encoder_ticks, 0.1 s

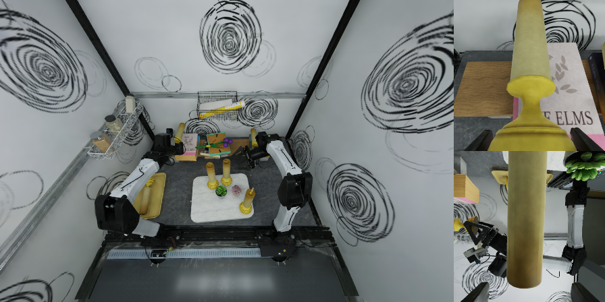R joints 9 104 98 -83 -70 89, 303 -87 286, -16 93 -34, -98 -18 -2, 74. L joints -9 87 73 -23 -8 -6, 445 259 253, 81 3 -58, 3 -100 0, 70. Camera -110 -40 885, 63 -1 -78, -1 -100 0
2156,3234,3168,1103,1253,3056,74,1942,3033,2878,1790,1956,1984,70

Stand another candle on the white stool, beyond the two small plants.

2156,3234,3168,1103,1252,3056,74,1940,3031,2877,1787,1959,1984,53
